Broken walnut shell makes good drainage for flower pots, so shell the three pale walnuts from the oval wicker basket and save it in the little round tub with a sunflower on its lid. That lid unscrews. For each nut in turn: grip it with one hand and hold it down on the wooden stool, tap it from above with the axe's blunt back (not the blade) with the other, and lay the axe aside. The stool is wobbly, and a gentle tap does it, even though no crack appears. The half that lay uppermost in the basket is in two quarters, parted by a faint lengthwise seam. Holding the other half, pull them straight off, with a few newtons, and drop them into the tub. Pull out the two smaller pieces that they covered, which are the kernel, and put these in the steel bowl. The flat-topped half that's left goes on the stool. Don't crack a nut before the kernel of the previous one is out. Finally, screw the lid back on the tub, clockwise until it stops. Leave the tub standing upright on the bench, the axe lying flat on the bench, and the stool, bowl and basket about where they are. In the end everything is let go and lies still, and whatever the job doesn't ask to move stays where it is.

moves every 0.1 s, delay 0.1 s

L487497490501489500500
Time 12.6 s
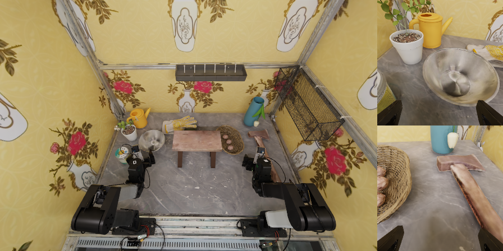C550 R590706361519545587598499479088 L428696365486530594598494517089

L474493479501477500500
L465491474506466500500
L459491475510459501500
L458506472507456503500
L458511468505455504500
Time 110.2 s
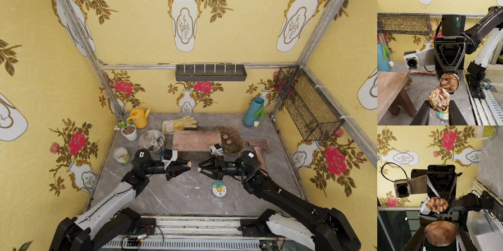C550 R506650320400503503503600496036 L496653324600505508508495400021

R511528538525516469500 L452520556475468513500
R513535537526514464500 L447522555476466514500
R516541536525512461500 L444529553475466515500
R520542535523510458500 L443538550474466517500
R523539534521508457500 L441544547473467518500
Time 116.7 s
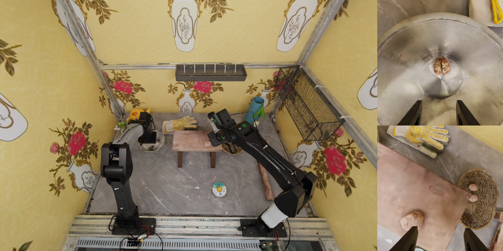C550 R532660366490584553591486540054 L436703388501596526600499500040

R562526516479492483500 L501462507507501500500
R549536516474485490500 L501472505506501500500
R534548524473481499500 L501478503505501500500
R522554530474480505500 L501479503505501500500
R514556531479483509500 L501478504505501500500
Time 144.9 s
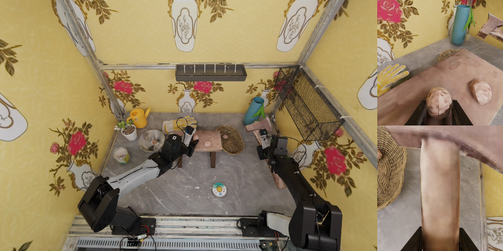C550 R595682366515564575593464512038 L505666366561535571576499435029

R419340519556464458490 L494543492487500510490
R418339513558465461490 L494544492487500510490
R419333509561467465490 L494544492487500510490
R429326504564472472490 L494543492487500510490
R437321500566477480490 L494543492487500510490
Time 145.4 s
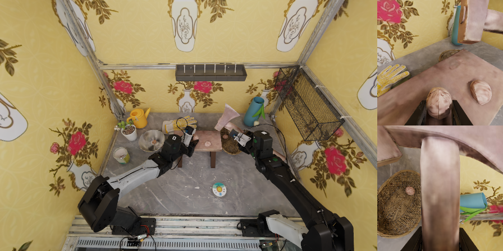C550 R561660370488540591548422541038 L505666366562534571576499435029

R452330497563484489490 L494543492487500510490
R463342492559489496490 L494543492487500510490
R475368487550493504490 L494544492487500510490
R483387483542495510490 L494543492487500510490
R493395484537497514490 L494543491487500510490
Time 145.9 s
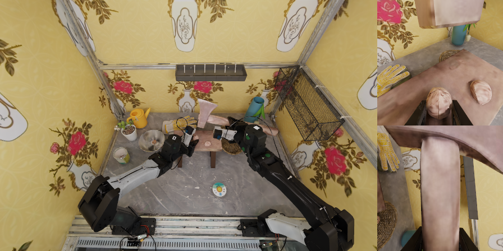C550 R542639372470518594519405525038 L505666366562534571576499435029

R501398486535499515490 L494543491487500510490
R505398489535500516490 L494543491487500510490
R507398489534500517490 L494543491487500510490
R506398489534500517490 L494543491487500510490
R505398489534500517490 L494543491487500510490
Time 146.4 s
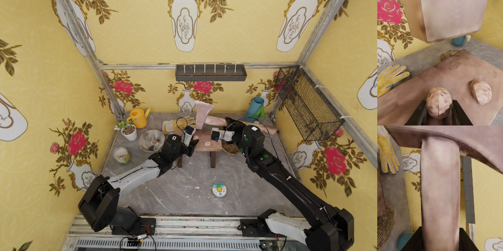C550 R539638371468517593515404523038 L505666366561534571576499435029

R505398489534500517490 L494543491487500510490
R505398488534499517490 L494543491487500510490
R504398488534499517490 L494543491487500510490
R504398488534499517490 L494543491487500510490
R502400484541500524490 L494543490487500510490
R501402479548502531490 L494543490487500510490
R495468485538501524490 L494543490487500510490
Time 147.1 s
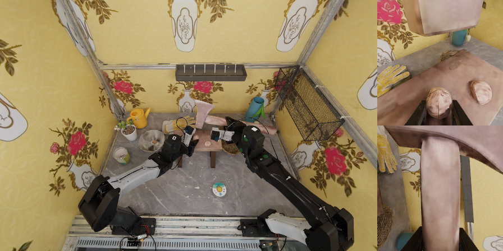C550 R539638371469513594517403519038 L505666366561534571576499435029

R491532492525499517490 L494543491487500510490
R495523493522499515490 L494543490487500510490
R499502494521499514490 L494543490487500510490
R500436490515498511490 L494543491487500510490
R497399487505495497490 L494543491487500510490
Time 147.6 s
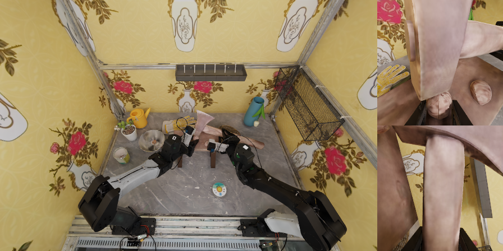C550 R537659370471506595526404514038 L505666366562534571576499435029

R502362493511493498490 L494543491487500510490
R509331498523492504490 L494543491487500510490
R520346506526495518490 L494543491487500510490
R532372511524501526490 L494543491487500510490
R542427509510508534490 L494543491487500510490
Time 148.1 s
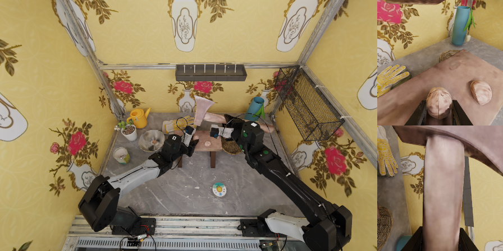C550 R539633373468516593519404522037 L505666366562534571576499435029

R547470505498512538490 L494543491487500510490
R557497498493518544490 L496517495493500506490
R565508493493524548490 L499490499498500502490
R570510488496528548490 L508480484499511498490
R571503488501531546490 L518469469500522493490
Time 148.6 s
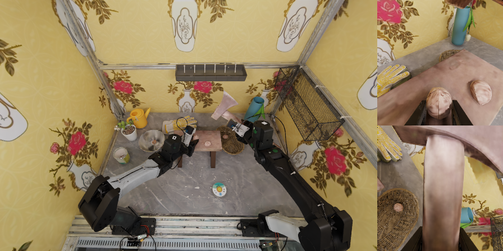C550 R562653375488539591558428538037 L505666366562535570575499434029

R569501495503531543490 L519458448506533486490
R565506503502530540490 L518448433512540481490
R556515513497526536490 L511453423513542480490
R548529523492521533490 L509456420513542480490
R534538528491514528490 L508460421512541482490
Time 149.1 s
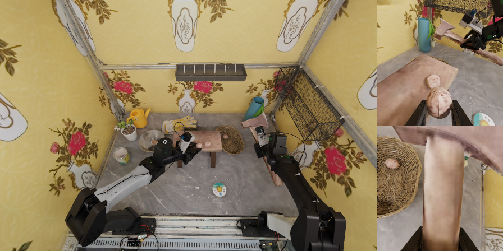C550 R593683366510568572595471514037 L508659347587523543546492411029

R525537531493509523490 L506463422512540484490
R515520534504504514490 L502468432511535486490
R511507539513501506490 L498474439511531488490
R502508525511499504490 L492484458508520492490
R497520509505499504490 L487491475505510495490
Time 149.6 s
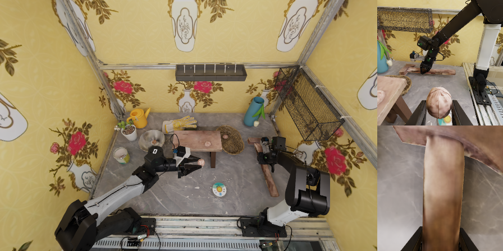C550 R603715362503590543600497501037 L508653324600506504505496400029

R495511506505498504528 L489491487504504496490
R496501509505498503528 L493490492503502497490
R496500507504498503518 L497489494503502497490
R495502502502498504500 L498489495503502497490
R495502501501498504500 L498489496503502497490
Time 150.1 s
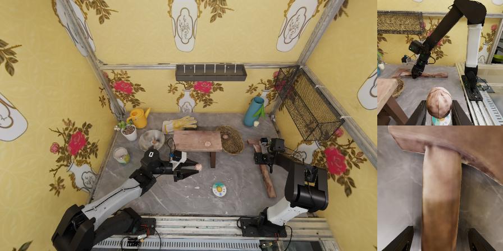C550 R603717364503589546600497501064 L506653320600504499499497400029

R495503500501498504500 L498490496502501497490
R494503500501498504500 L498490496502501498490
R495503500501498504500 L499491497
R495503500501498504500 L499491497
R495503500501498503500 L499491497
R494503499500498503500 L499491497
R495504499500498503500 L499491497
R496503499500499503500 L499491497
R496503499500499503500 L499491497
R496503499500499503500 L499492497
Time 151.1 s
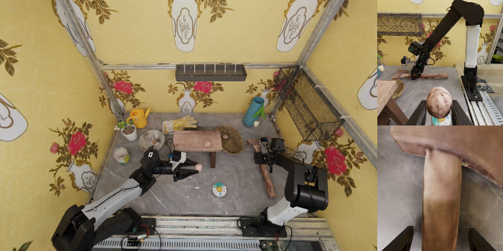C550 R603717364502588547600497501065 L505652320600503499499499400029

R496503498500499503500 L499493499
R496504498500499503500 L500495499
R496504498500499503500 L500496500
R496504498500499503500 L500496500
R496504498500499503500 L500496500
R496504498500499503500 L500496500
R496504498500499503500 L500496500
R496503498500499503500 L500496500
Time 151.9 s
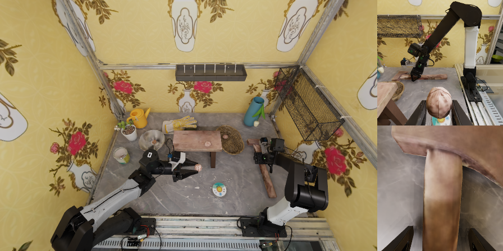C550 R603717364501588547600498501065 L505652319600502498498499400029

R498502499 L500496500
L500496500
L500497500
L500497501
L501498501
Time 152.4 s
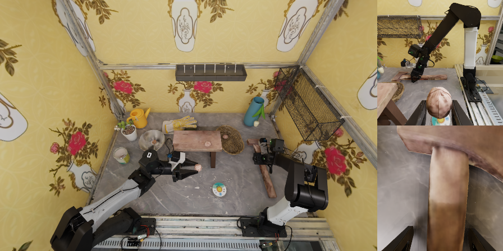C550 R602718364499588547600500502065 L505651319600502498498499400029

L501498501
L501498501
L501498501
L501498501
L501498501
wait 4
R496490496498499502500 L500503500
R492479491495498504500 L500503500
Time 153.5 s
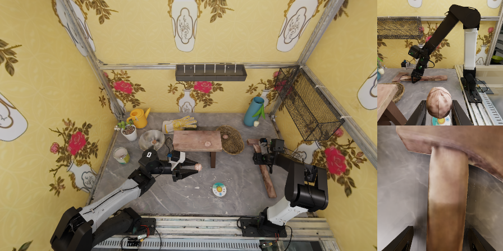C550 R602718364499588547600500502065 L505650319600502498498500400029

R479462495501504514500 L500503500
R469444504510510523500 L500503500
R451436500514512534500 L500503500
R436437492513510542500 L500503500
R426446479508504545500 L500503500
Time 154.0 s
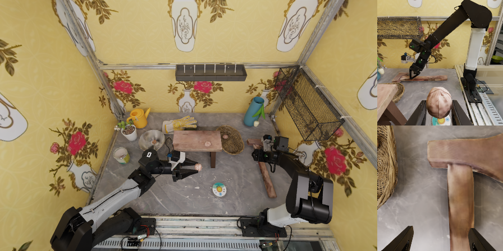C550 R594704363485582555598521495065 L505650319600502498498500400029

R424452472505500546500 L500503500
R425454469502496546500 L500503500
R427453468501493545500 L500503500
R429450469501489543500 L499503500
R432448468500486542500 L499503500
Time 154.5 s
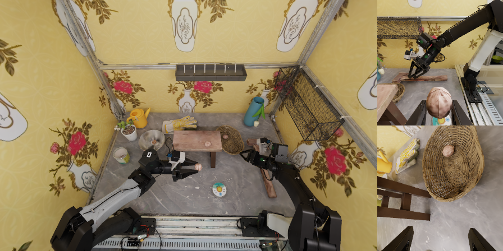C550 R568688353446559561573568499065 L505650319600502498498500400029

R435445468498483540495 L500503500
R437442467497481539495 L500503500
R440439464494479536495 L500503500
R443437460493477534500 L499503500
R448436457491476530500 L499502499
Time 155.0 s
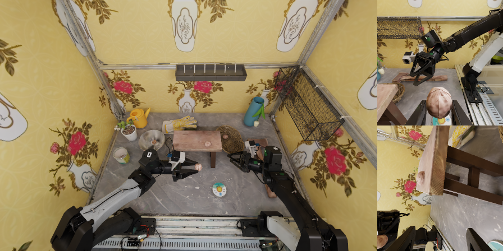C550 R546673343417530547537593505059 L505650319600502498498500400029

R452438454490475527500 L499503499
R457444452490476522500 L499503499
R461450451491477518500 L499502499
R465462463496485513500 L500502499
R468472476501493509500
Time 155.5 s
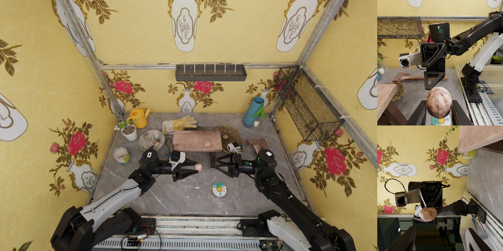C550 R524654325401504511504600497058 L505651319600502498498500400029

R472483490502499505500
R474490501501503503500
R477492506501505502500
R478487506503504503500
R480482502505502503500
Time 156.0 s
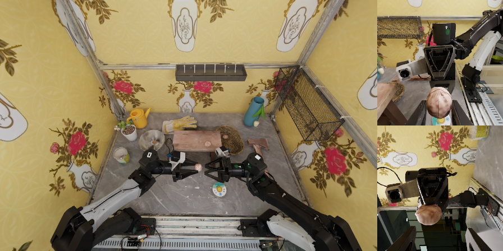C550 R512654319400502503502600492058 L505651319600502498498500400029

R481480500506501504500
R487480500506501504500
R491481500506501504500
R493482498505500503500 L501499498
R496484499505501503500 L501499498
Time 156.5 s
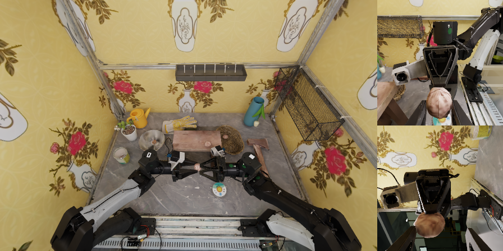C550 R508653319400502503502600493058 L505651320600502499499500400029

R496485499504501503500 L501499499
R497486500504501503500
R497486500504501503500
R497486500504501503500
R497486500504501503500
R497486500504501503500
R497486500504501503500
R499489501504501502500
R500492501503501502500
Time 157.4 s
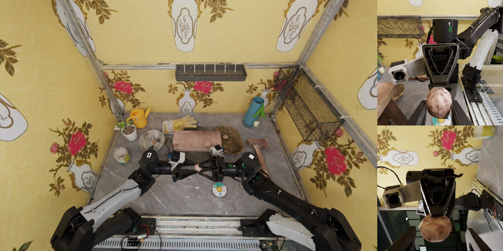C550 R507651319400501502501600494058 L505651319600502498498500400029

R500495501
R500495501
R501496501
R501496501
R501497500
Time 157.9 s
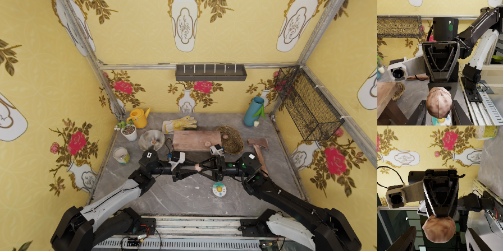C550 R506650319400500502500600495058 L505651320600502498498499400029

R500497501
R500497501
R501497500
R500497500
R500497501
R501497501
R501497501
R501497501
R501497501
R501497500501501500492
R501497501501501500492
R501497501501501500484
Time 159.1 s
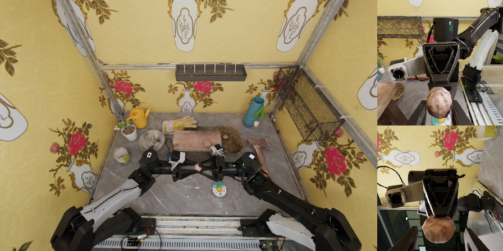C550 R506650319400500503500600496053 L505651320600502498498500400029

R501498500501501500484
R501498500501501500484
R501499500501501500484
R501499500501500500484
R501499500501500500492
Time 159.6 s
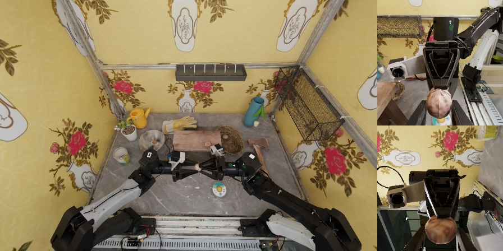C550 R506650319400499503499600496035 L505651320600502498498499400029

R501499500501500500492
R501499500501500500492
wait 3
L493500496499502500490
L486502493498504501490
L480503496497502501490
L475506500496499502490
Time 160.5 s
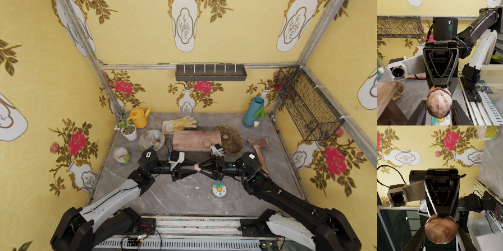C550 R506649319400499502499600497035 L503651320600502498498499400029

L470515513489489504490
L466525525482480506490
L457533536477470507490
L452537542474464507490
L446541542475460506490
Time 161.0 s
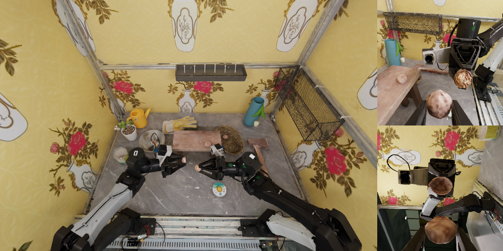C550 R506649319400499502499600498035 L490651329598505520521491403028

L444544540475459506490
L440547535476459506490
L438547532478459506490
L434548528479459506490
L432548525479459506490
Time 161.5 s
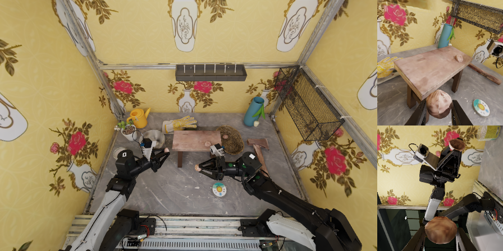C550 R506649319400499502499600497035 L468660345574520564567475430028

L429547522479458507490
L428545520479458507490
L427541518479459507490
L425534517480459507490
L424527516481459507490
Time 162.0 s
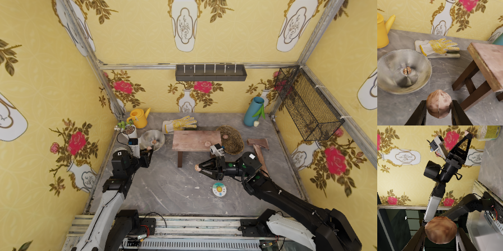C550 R506649319400499502499600497035 L443673354532542585594472479028

L425523514482459508490
L425520510483459508490
L425520507483458508490
L426521503484458508490
L427521500485459509490
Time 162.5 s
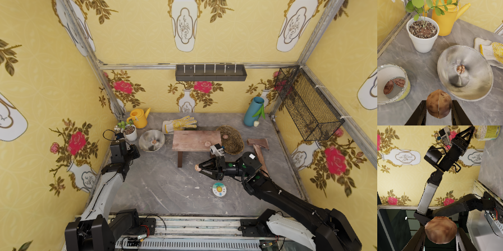C550 R506649319400499502499600497035 L416682363486563577593482532028

L435521498487464508490
L442520497489468508490
L460522495491478505490
L475524495493486503490
L486516494496492501490
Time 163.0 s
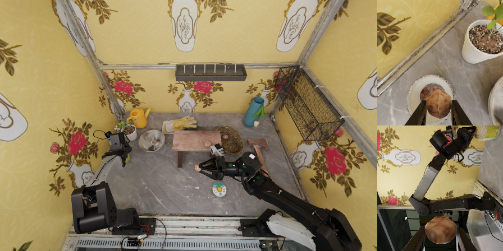C550 R506649319400499502499600497035 L396690366455570555576497565028

L492508496498495501490
L494503496499496501490
L494503496499497501490
L495503496499497501490
L495503497499497501490
L495503497499497501490
L495503497499497501490
L495503497499497501490
L495503497499498502490
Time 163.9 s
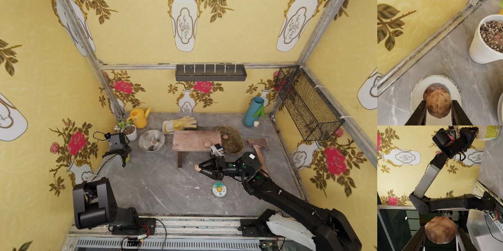C550 R506649319400499502499600497035 L395693366454572552573498568028

L495502497
L497502497
L498502497
L498503497
L499503497
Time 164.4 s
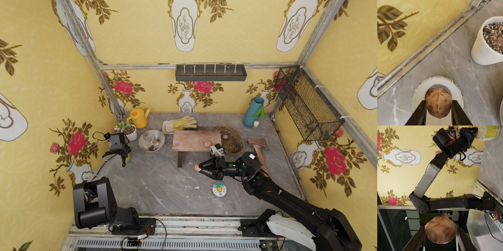C550 R506649319400499502499600497035 L394692366452571552572499569028

L499503497
L499503497
L499503497
L499503497
L499503497
L499503497
L500503497
L500503497
L501504498
L501503498
L501503498499500499517
L501504498499500499517
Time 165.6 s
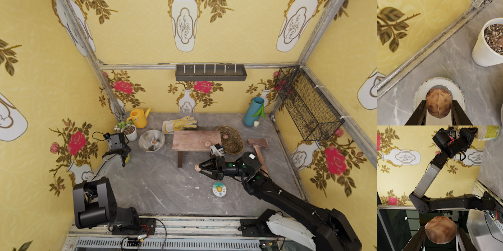C550 R506649319400499502499600497035 L394692365451571551572499570030

L501504498499500499512
L501504498
L501504498
L501504498
L502504498
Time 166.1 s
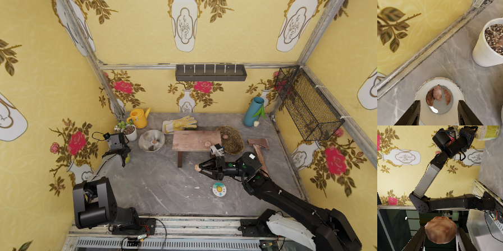C550 R506649319400499502499600497035 L393692365451571551572499570044

L502503498
L516493503501509496500
L530483508503518493500
L550472508509530490500
L565462507515538489500
